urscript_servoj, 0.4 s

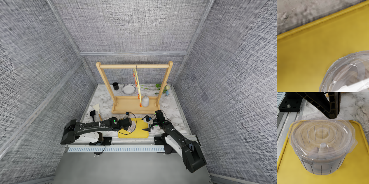R joints 20 50 14 -10 -64 -43, 121 -98 111, -3 94 -33, 100 3 0, 92. L joints -73 75 49 -47 -19 -50, 131 62 96, 39 -18 -90, -36 -93 3, 9. Camera -125 -58 892, 63 0 -77, -1 -100 -1
servoj([0.3567, 0.8745, 0.2401, -0.1812, -1.1091, -0.7558]) # right
rq_move(0) # right
servoj([-1.2707, 1.3150, 0.8621, -0.8133, -0.3312, -0.8662]) # left
rq_move(231) # left

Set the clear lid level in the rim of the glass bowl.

servoj([-1.2658, 1.3180, 0.8517, -0.8133, -0.3319, -0.8706]) # left
rq_move(255) # left
